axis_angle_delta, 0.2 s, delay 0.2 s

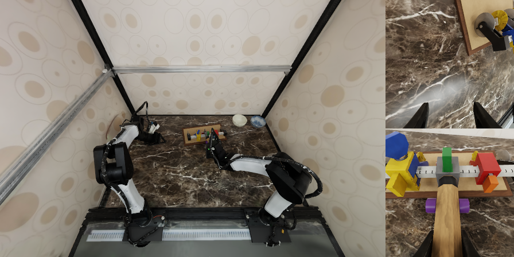R 371 -59 82, 78 12 -62, 14 -99 -2, 28. L 395 267 114, 22 -55 -80, -17 -83 53, 56. Camera -55 64 799, 63 -1 -77, -1 -100 0

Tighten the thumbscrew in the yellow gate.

right position: 1.7 0.2 -0.3; rotation: -0.68 0.66 0.31 2.3; gripper: 0.0
left position: 0.0 0.0 0.0; rotation: 0.04 -0.91 -0.42 0.1; gripper: 5.6
